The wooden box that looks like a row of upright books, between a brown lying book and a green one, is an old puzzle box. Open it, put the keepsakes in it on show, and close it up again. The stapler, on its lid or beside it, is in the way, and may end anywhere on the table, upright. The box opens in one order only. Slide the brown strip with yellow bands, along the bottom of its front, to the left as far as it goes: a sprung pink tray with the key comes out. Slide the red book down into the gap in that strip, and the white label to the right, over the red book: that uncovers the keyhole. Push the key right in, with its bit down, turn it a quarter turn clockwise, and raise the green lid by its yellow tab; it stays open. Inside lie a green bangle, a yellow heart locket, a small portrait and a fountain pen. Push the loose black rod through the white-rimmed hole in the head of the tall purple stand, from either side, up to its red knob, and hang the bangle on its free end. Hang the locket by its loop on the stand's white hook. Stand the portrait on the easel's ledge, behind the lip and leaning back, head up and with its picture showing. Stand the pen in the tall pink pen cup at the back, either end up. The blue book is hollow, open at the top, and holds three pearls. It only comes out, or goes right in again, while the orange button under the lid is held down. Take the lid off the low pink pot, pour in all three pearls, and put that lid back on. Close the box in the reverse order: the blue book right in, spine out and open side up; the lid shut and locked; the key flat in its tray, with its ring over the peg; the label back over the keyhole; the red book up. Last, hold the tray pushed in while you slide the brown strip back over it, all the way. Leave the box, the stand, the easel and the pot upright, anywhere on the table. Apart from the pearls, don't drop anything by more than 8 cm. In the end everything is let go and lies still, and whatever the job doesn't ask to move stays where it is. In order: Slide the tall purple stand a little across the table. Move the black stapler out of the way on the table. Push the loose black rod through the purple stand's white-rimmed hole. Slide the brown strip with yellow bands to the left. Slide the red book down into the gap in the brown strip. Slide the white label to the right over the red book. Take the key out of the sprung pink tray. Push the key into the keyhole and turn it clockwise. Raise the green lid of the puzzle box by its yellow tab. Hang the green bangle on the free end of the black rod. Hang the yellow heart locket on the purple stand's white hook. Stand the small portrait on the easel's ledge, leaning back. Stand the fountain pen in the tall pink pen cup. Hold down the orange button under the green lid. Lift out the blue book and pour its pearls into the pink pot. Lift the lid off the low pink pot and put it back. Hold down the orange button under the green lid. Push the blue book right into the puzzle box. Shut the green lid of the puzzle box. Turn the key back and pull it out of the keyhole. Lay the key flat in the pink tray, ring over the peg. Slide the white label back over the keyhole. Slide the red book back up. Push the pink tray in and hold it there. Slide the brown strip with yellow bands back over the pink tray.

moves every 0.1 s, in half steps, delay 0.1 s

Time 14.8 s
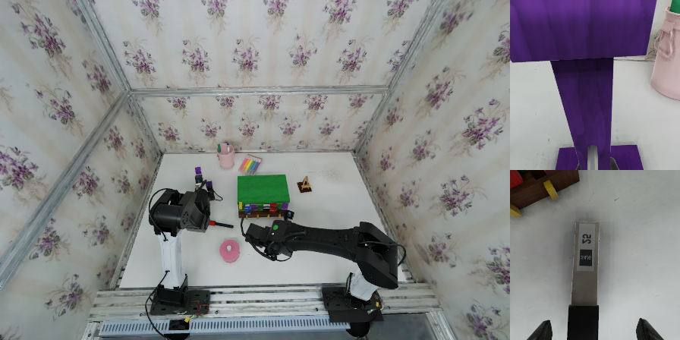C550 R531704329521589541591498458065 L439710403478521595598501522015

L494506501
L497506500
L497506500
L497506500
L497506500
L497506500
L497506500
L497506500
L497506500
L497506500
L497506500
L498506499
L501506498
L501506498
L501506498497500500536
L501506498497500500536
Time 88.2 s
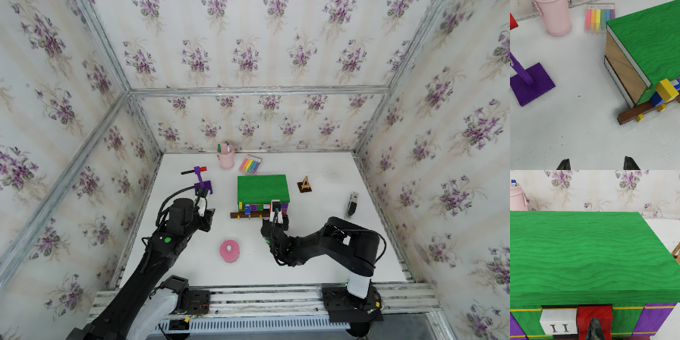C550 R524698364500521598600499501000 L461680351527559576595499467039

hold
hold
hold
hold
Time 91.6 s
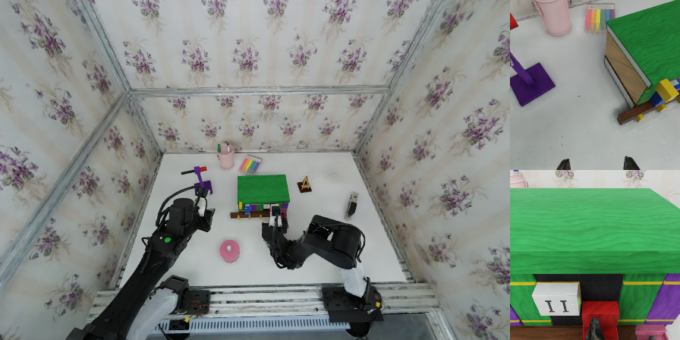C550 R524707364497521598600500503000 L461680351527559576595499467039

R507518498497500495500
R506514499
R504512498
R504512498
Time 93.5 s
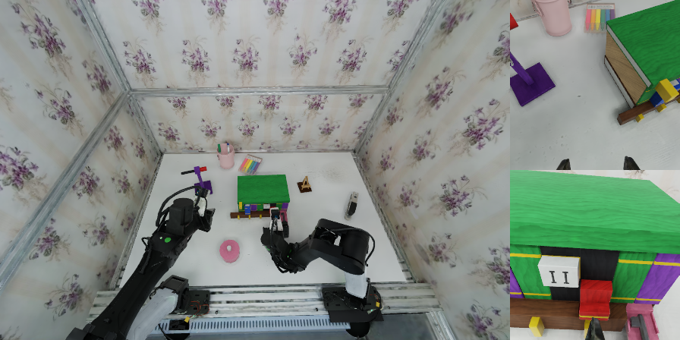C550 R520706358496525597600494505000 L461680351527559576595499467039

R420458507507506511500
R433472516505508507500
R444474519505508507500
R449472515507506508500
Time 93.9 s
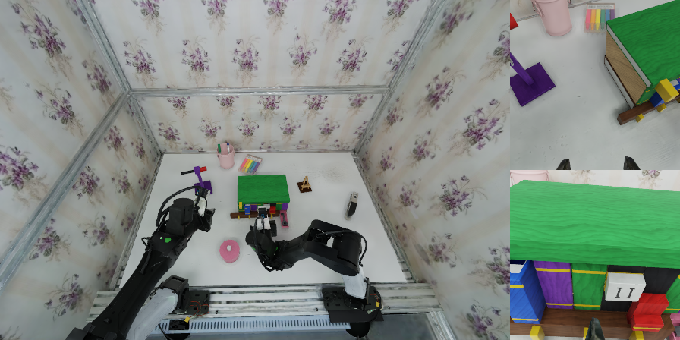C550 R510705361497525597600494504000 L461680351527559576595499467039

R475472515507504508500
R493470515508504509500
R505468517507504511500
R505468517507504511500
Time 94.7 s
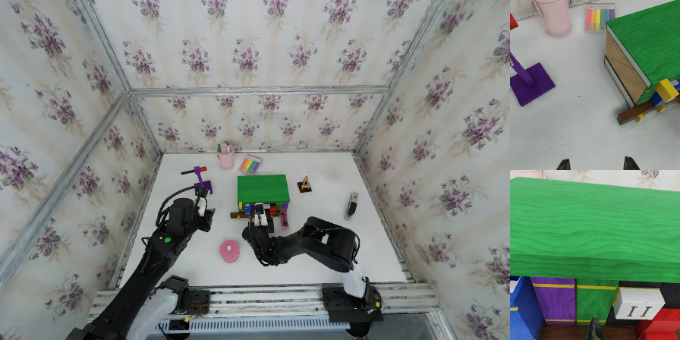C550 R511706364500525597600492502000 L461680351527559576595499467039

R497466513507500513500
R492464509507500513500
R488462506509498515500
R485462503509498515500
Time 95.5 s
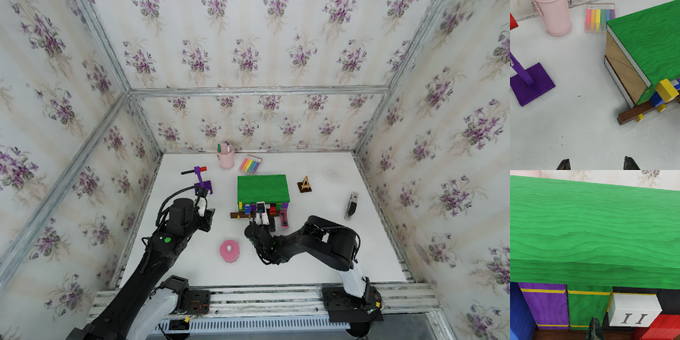C550 R512707365499526597600492503000 L461680351527559576595499467039

R487464503508500512500
R487464503508500512500
R489464504507500513500
R489464504507500513500
R487464503507500513500
R489464504507500513500
R489464504507500513500
R489464504508500512500
R489464504508500512500
R489464504507500513500
R489464504509500515500
R489464504509500515500
R489464504507502513500
R489464504507502513500
R489464504508500512500
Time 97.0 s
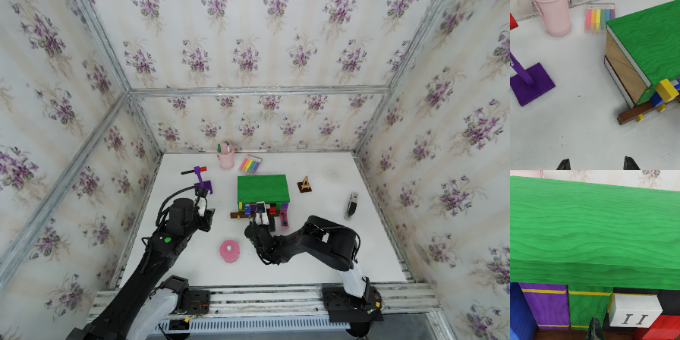C550 R512707365499526597600492503000 L461680351527559576595499467039

R489464504507500513500
R487464503507500513500
R489464504507502513500
R489464504507502513500
R489464504507500513500
R489462504507500513500
R489462504507500513500
R489462504507502513500
R489464504507502513500
R487462503509502515500
R487462503509502515500
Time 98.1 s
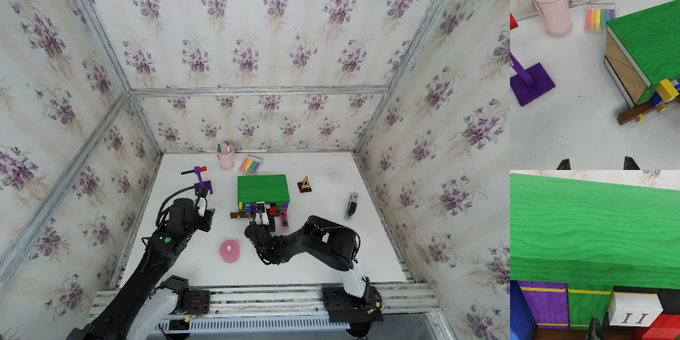C550 R512707365499526597600492503000 L461680351527559576595499467039

R487462503509502515500
R489462504509502515500
R487462503509502515500
R487462503509502515500
R487462503509502515500
R487462503509502515500
R489462504509502515500
R492462504509502515500
R497464503508502512500
R507466503507502511500
R516468503507502511500
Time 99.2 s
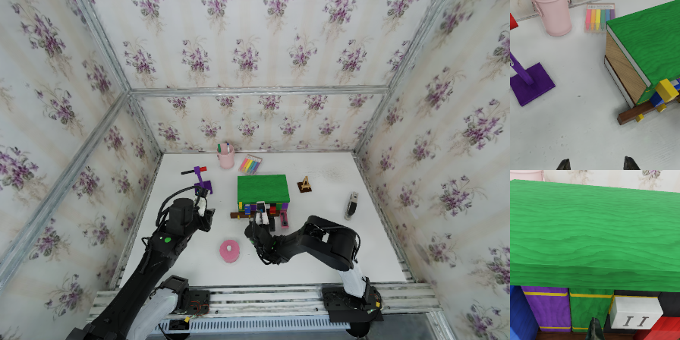C550 R512706365498525597600494503000 L461680351527559576595499467039

R527468501507502508500
R530468504505500509500
R527466504505500509500
R525468504507500508500
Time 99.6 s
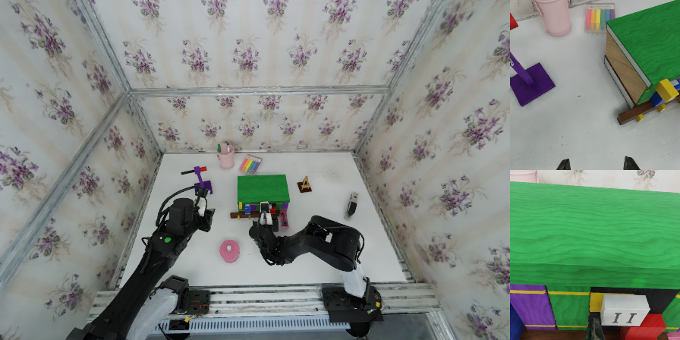C550 R517706365498525597600495503000 L461680351527559576595499467039

R519468505507500508500
R517470504505500507500
R517470504505500507500
R517470504505500507500
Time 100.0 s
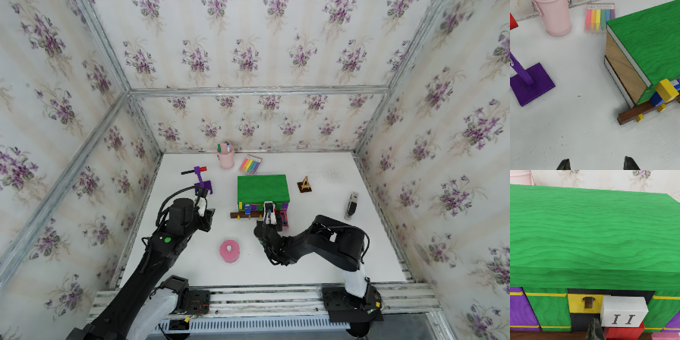C550 R520705365498525597600495503000 L461680351527559576595499467039

R512472504505500507500
R512472504505502507500
R513474506506502505500
R513474506506502505500
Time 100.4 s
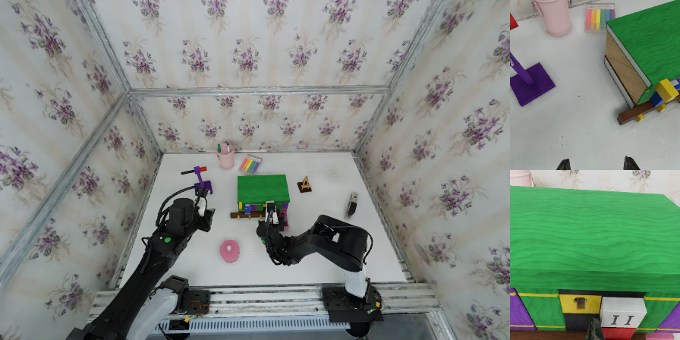C550 R520705365497525597600496505000 L461680351527559576595499467039

R513474506506504505500
R513474506506506505500
R513474506506506505500
R513474506506506505500
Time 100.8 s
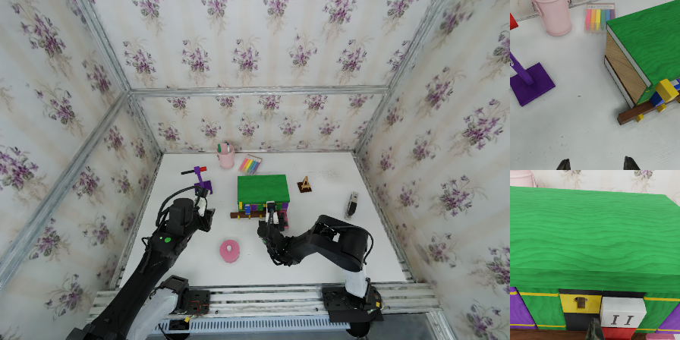C550 R520705365496525597600496505000 L461680351527559576595499467039

R513474506506506505500
R513474506506506505500
R513474506506506505500
R513476506505506504500
R512480507505506504500
R511486506504506501500
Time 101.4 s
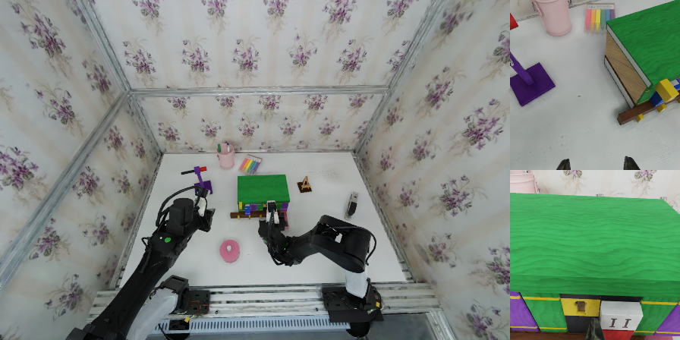C550 R520702365495524597600498506000 L461680351527559576595499467039

R511492506503506500500
R511494506503506500500
R511494506503508500500
R511494506503508500500
R511494506503508500500
R511494506503508500500
R511494506503508500500
R511494506503506500500
R511494506503506500500
R511494506503506500500
R511494506502506501500
R511494506502506501500
R511494506502506501500
R509494505503506500500
R503494503503506500500
R497494500503506500500
R483492486502508501500
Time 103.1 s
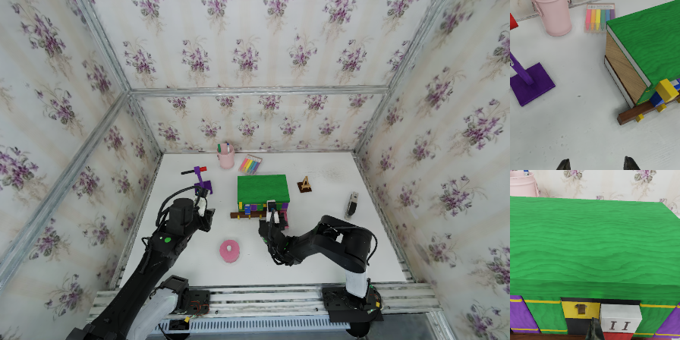C550 R520702365495524597600498506000 L461680351527559576595499467039

R470490470502508501500
R479500460493504499500
R490510456484496497500
R492514455477490500500
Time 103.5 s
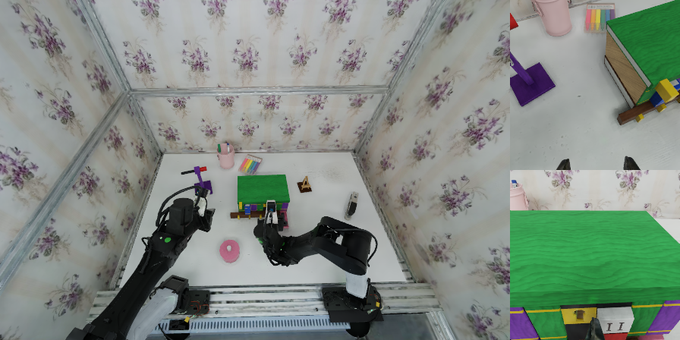C550 R521699363504521598600498496000 L461680351527559576595499467039

R492520455473486499500
R495532455467484496500
R498542458463482495500
R499546460460480496500
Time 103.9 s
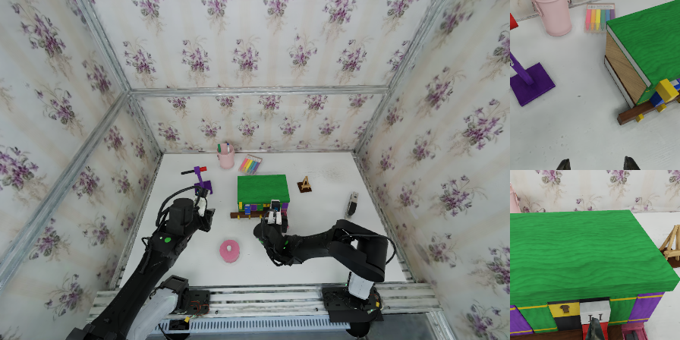C550 R525696360506528596600499493000 L461680351527559576595499467039

R499548463458480497500
R510552459450480498500
R521554455440480498500
R529554449434480498500
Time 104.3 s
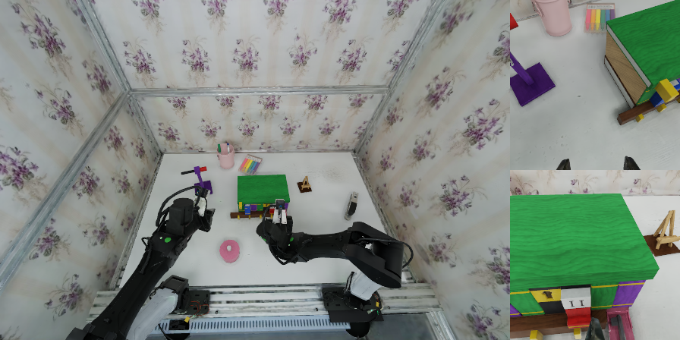C550 R532697358506544590600499494000 L461680351527559576595499467039

R530556444429480499500
R521568448433478500500
R511574455439478499500
R497572459448480501500
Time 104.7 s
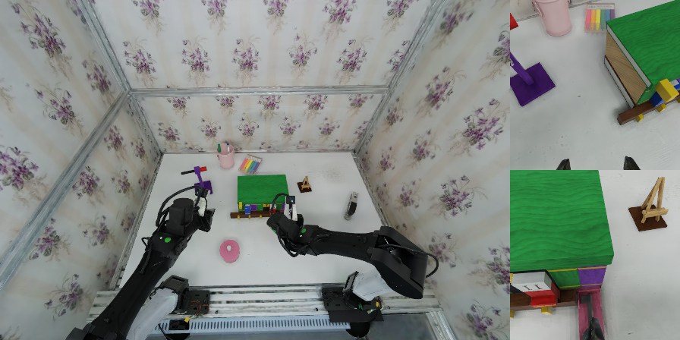C550 R541701356506562578600497494000 L461680351527559576595499467039

R483566463459480503500
R473558470469480503500
R467554474476480504500
R468554476477482502500
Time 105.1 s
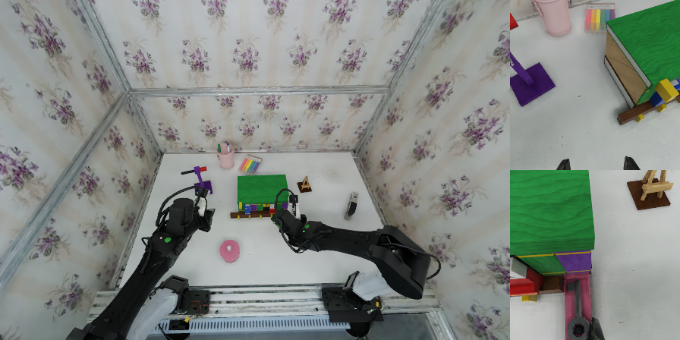C550 R542705356505568573600497496000 L461680351527559576595499467039

R469554478480482502500
R471554479482482503500
R472554480482482503500
R472548477482484503500
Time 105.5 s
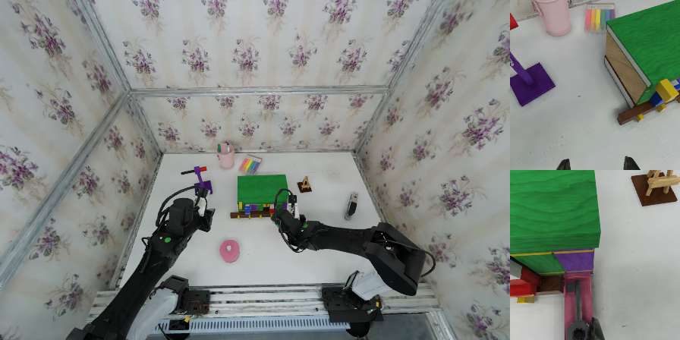C550 R542707357505568573600497496000 L461680351527559576595499467039

R469542475482484503500
R469538472482484503500
R469536472482484503500
R470536470482484503500
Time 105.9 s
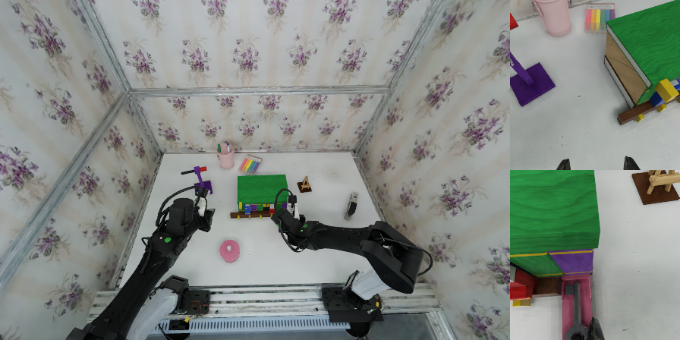C550 R542708357505568573600497496000 L461680351527559576595499467039

R470536470482484503500
R471536472482484503500
R470536470482484503500
R470536470482484503500
R470536470482484503500
R470536470482484503500
R470536470482484503500
R475532474485486503500
R479522478487488503500
R487514484490492502500
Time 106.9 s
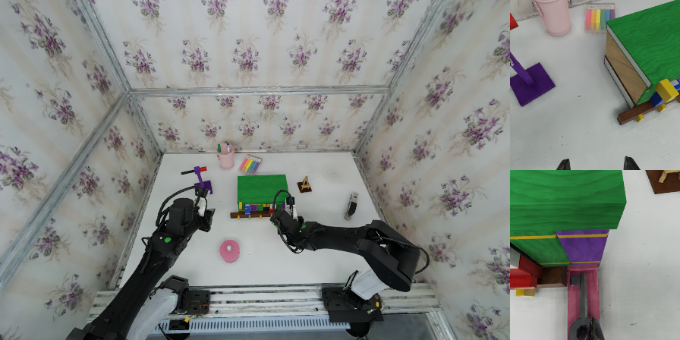C550 R540711355502571570600498500000 L461680351527559576595499467039

R492512488493494502500
R493510489493494502500
R493510489494494501500
R493510489494494501500
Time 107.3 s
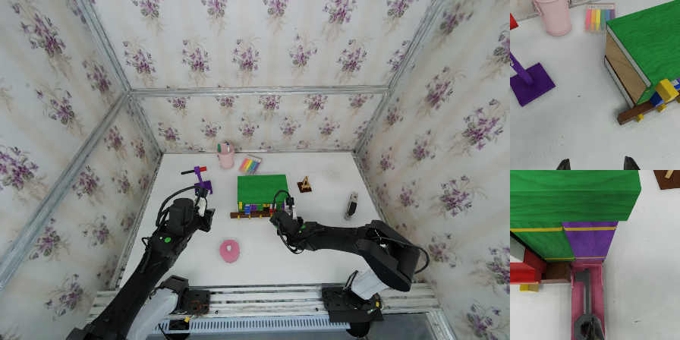C550 R539711355501572569600498500000 L461680351527559576595499467039

R495510491494494501500
R495510491494494501500
R495508491494496501500
R493508492494496501500
R493508492496496502500
R493508492496496502500
R493508492496496502500
R493508492494496501500
R493508492494496501500
R495508493496496502500
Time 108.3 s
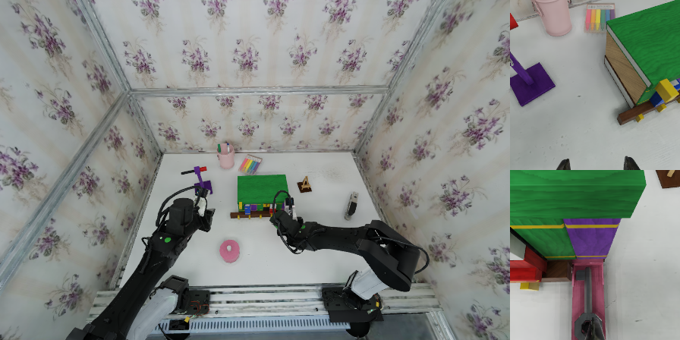C550 R539711355501572569600498501000 L461680351527559576595499467039

R495506493
R495506493
R495504493
R495504493
R495504493497496500540
R495504493497496500540
R495504493497496500529
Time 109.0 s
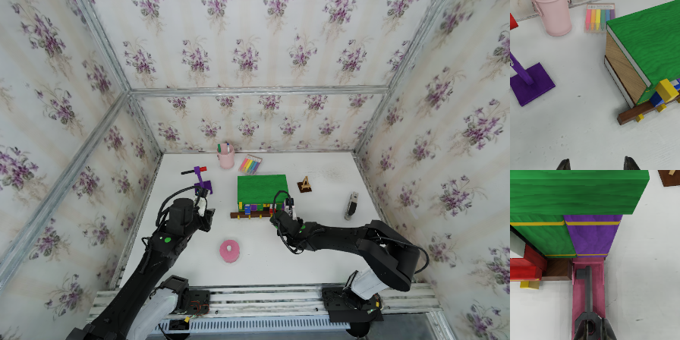C550 R539712355500573569600498501039 L461680351527559576595499467039

R495504493497496500505
R495504493
R497504495
R497502497
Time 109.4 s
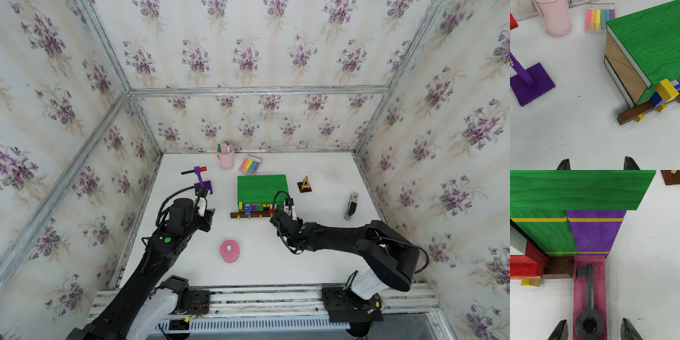C550 R539712354500573568600498502042 L461680351527559576595499467039

hold
R498504499
R499506502
R496512505
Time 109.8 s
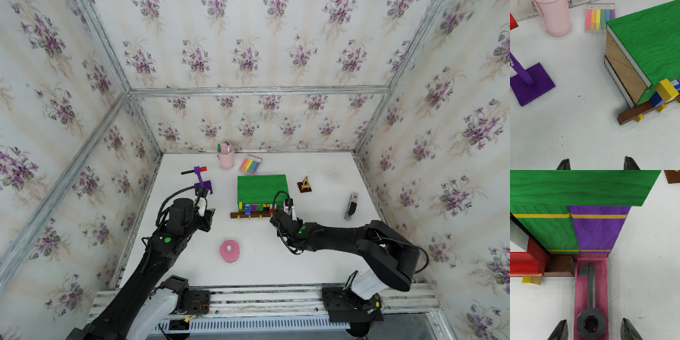C550 R538713354499573568600498503042 L461680351527559576595499467039

R495516506497498500500
R498514506
R497514507
R495514509
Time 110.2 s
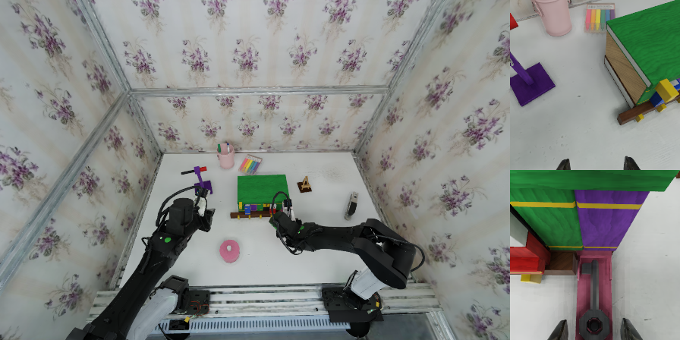C550 R537715354498574567600498505042 L461680351527559576595499467039

R497516510
R498512509
R501508508499500502500
R502504507
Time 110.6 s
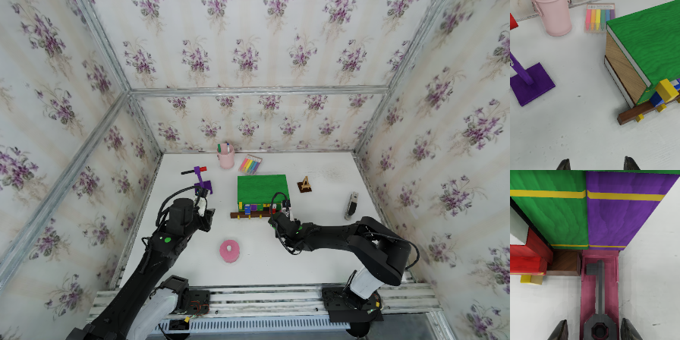C550 R537717355498574567600498505042 L461680351527559576595499467039

R502504507
R503504505
R503504505
R503502505
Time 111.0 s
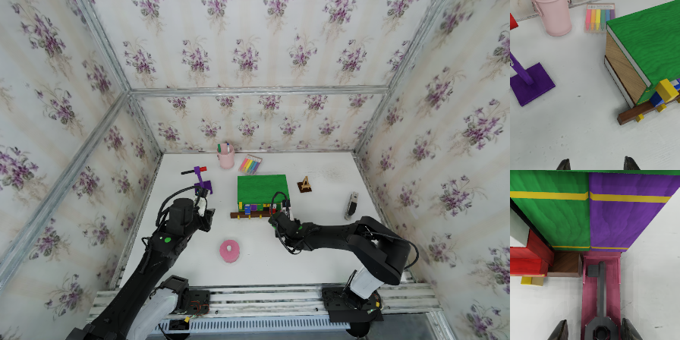C550 R537717355497575566600499505042 L461680351527559576595499467039

R503502505
R505502504
R505502504
R505502504
R505502504
R505502504
R503502503
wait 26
R499500502500500500460
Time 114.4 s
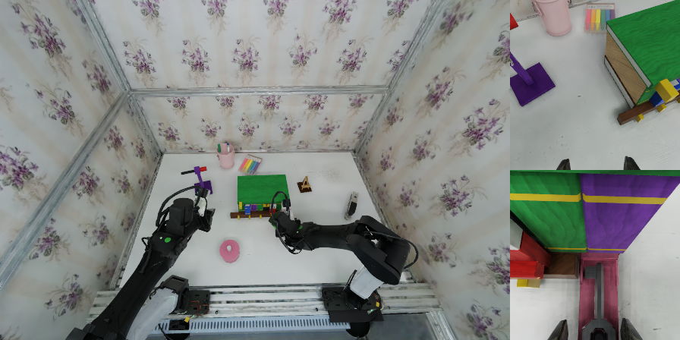C550 R537717355498575566600498505042 L461680351527559576595499467039

R499500502500500500460
R499500502502500501474
R499500502499500502474
R499500502499500502474
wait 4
R497500500499500502514
R497500500499500502510
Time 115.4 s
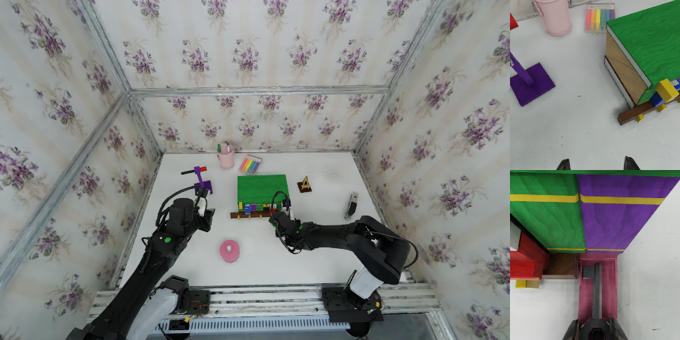C550 R537717355498575566600498505026 L461680351527559576595499467039

R497500500500500500508
hold
R497496500
R497494500
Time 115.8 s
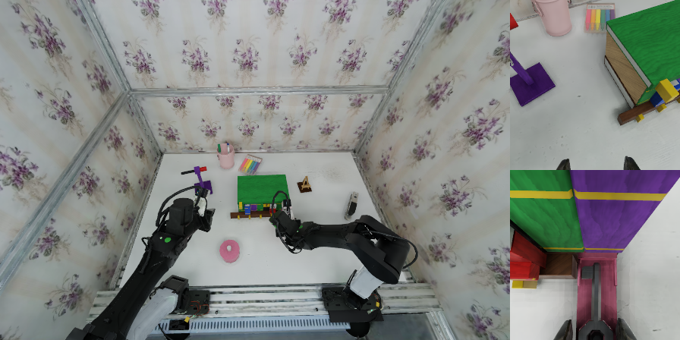C550 R537718355498576565600499505036 L461680351527559576595499467039

R497494500
R497492500
R497492500
R497492500
R497492500
R497492500
R497492500
R499492502
R499492502
R500492503
R500492503
R502494501
R500494500
R499492502
R499492502
R500492503
R500494503
R500494500
R499494502
R500494500
R500494500
R499494502
R499494502
R500494500
R500494500
R500494500
R499494502
R499494502
R499494502
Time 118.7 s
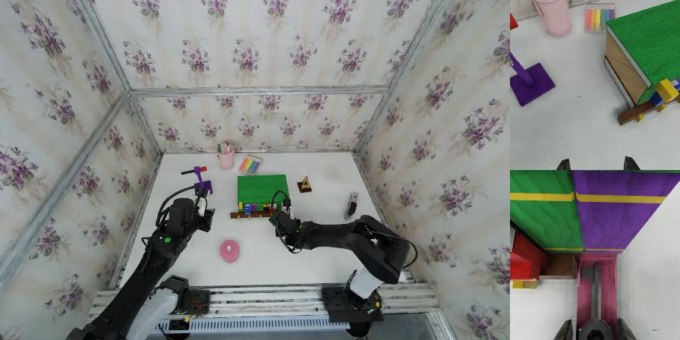C550 R537717355498576566600498505036 L461680351527559576595499467039

R502494501502500501464
R499494502502500501464
R500496500502500501475
R500496500502500501475
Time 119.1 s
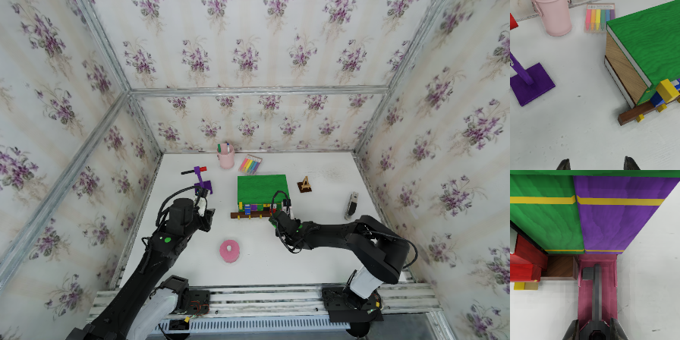C550 R537717356499575566600499504026 L461680351527559576595499467039

R500496500502500501475
R500496500
R500496500
R500496500
R500496500
hold
R500496500
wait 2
R500496500502500501514
R500496500502500501511
R500496500500500500509
R501504498
R504512498
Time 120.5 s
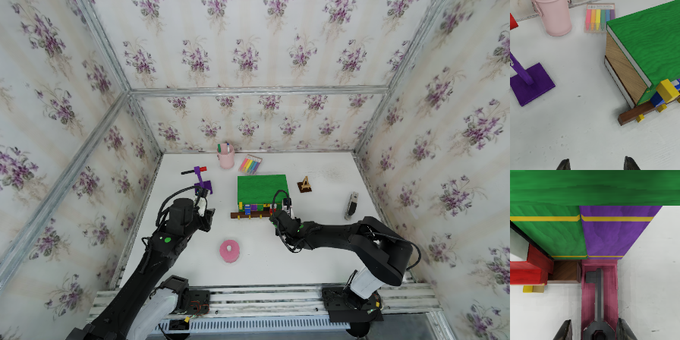C550 R537715356497574567600500504036 L461680351527559576595499467039

R504512498
R504512498
R506512499
R506510502497500497500
R507508503
R506508502498502499500
R505508504
R505508504
R506508502
R506508502
R506508502
R506508502
R506508502
R506508502
R504508501
R503508500
R501508498
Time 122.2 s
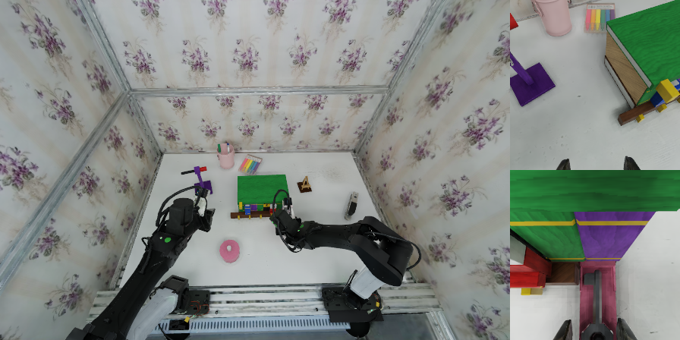C550 R537715356497574567600500503036 L461680351527559576595499467039

R501508498
R501508498
R501508498
R501508498
R503508500
R501506498
R500504500
R500504500
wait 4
R500502500498500499463
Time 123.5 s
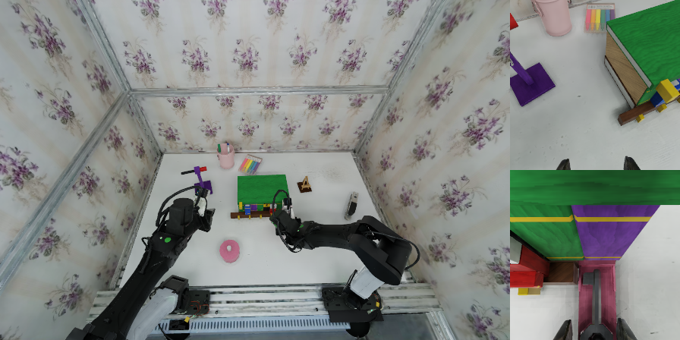C550 R537716356498574567600500503025 L461680351527559576595499467039

R500500500500500500463
R500500500500500500485
R514502499499502494500
R514502499499502494500
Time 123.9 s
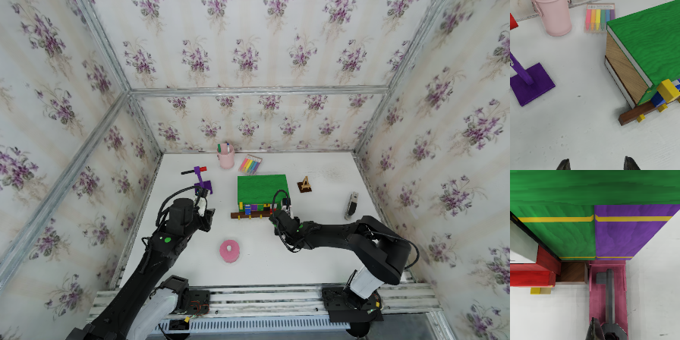C550 R536716357496574567600502504000 L461680351527559576595499467039

R514502499499502494500
R514502499499502494500
R514502499499502494500
R513502500499502494500
R514502499499502494500
R513502500499502494500
R513502497499502494500
R514502499499504494500
R505502497
R501502496
R498502496
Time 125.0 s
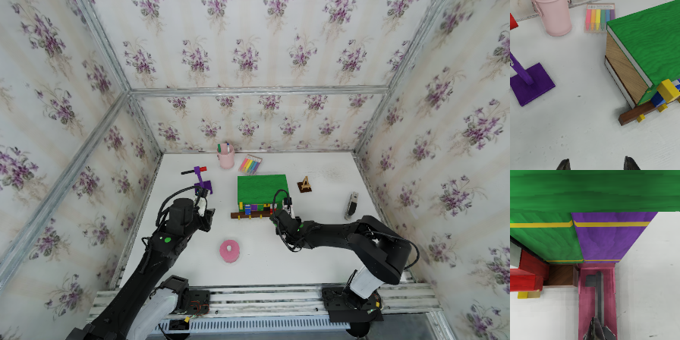C550 R538716357499574568600499503000 L461680351527559576595499467039

R497502495
R497502495
R497502495
R497502495
R497502495
R497502495
R497502495
R497502495
R498502496
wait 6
R498500499499498502536
R497500497499498502536
R496500499499498502523
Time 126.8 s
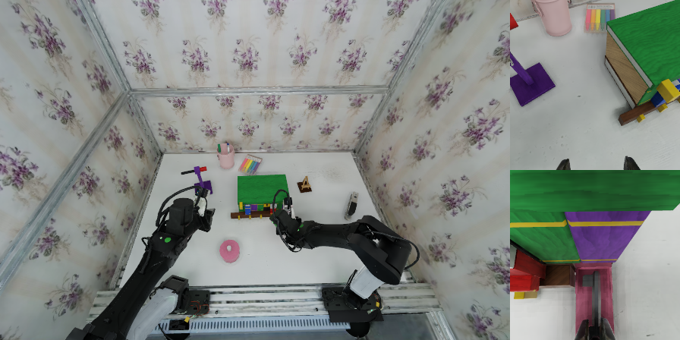C550 R539716357500574567600498502034 L461680351527559576595499467039

R494500501
R492496504
R492496504
R491496505
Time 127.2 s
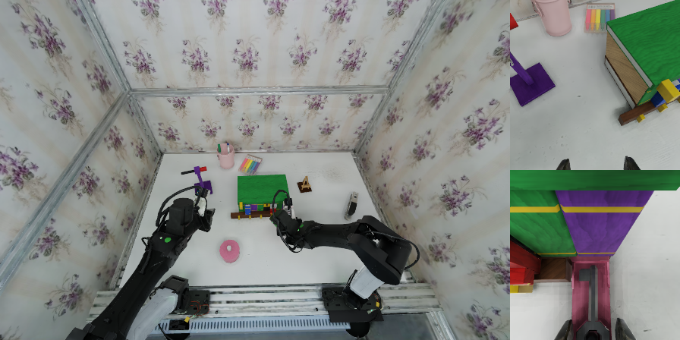C550 R539717356500576566600498503035 L461680351527559576595499467039

R491496505
R493496505
R493496505
R493498505
R493498505502500504500
R495498506
R495500506
R493498505
R493498505
R493498505
R493498505
R493498505
R493498505
R493498505
R493498505
R495498503
R497500503
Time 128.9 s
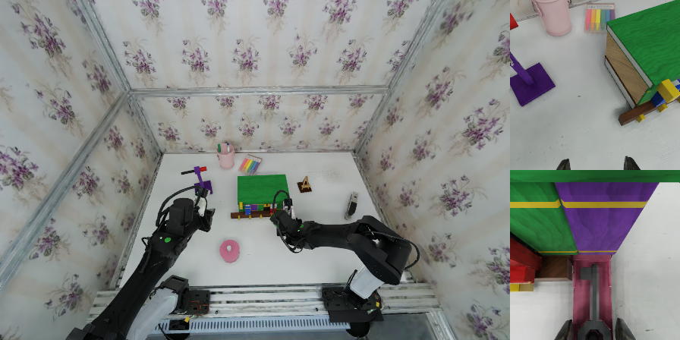C550 R538717356499575566600499503035 L461680351527559576595499467039

hold
hold
R497500503501500498464
R499500502501500498464
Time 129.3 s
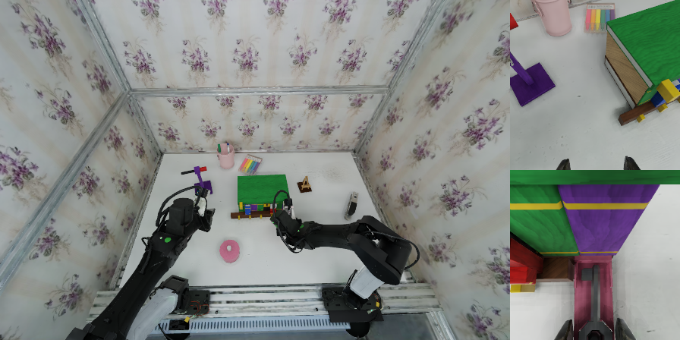C550 R538717356499575566600499503023 L461680351527559576595499467039

R499500502501500498477
R499500502501500498477
R500500503501500498477
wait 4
R499494502
R499490502
R501474496
R502458491
R504426480501498498490
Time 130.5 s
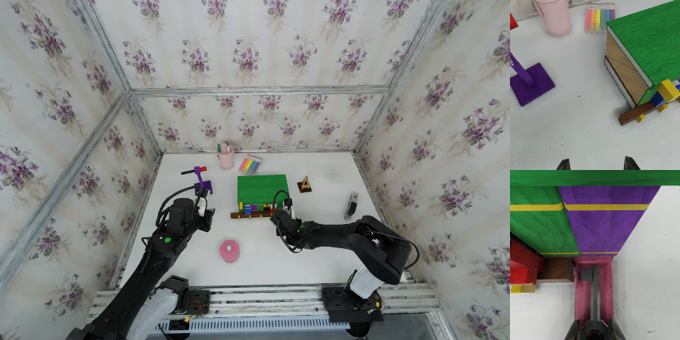C550 R538716356499575566600499503023 L461680351527559576595499467039

R504398470504498498490
R501368470
R501354480504498498490
R505360509
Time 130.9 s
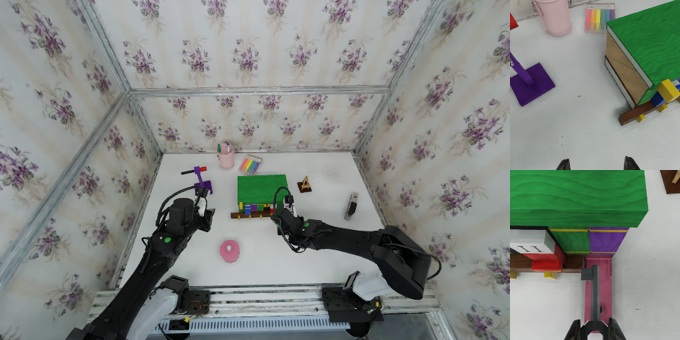C550 R536696353494573568600502506023 L461680351527559576595499467039

R513376528499500494490
R513428541498500490490
R514472543495498491490
R507504536492496491490
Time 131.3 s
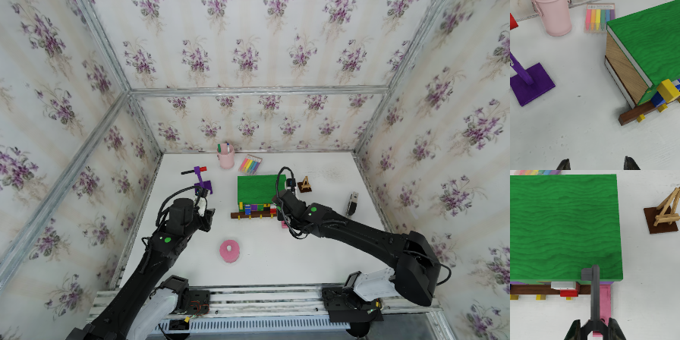C550 R537685360498573568600500504023 L461680351527559576595499467039

R499508530494494495490
R492490522
R489484520505494504490
R486484520505496507490
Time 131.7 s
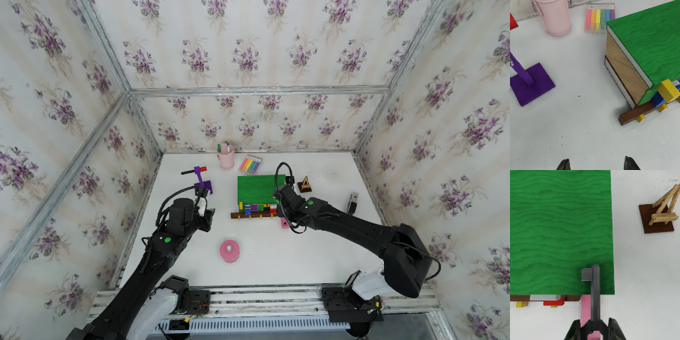C550 R538688363499575566600496506023 L461680351527559576595499467039

R487488523505498507490
R488492524503498505490
R488490521503498505490
R488488521505498507490
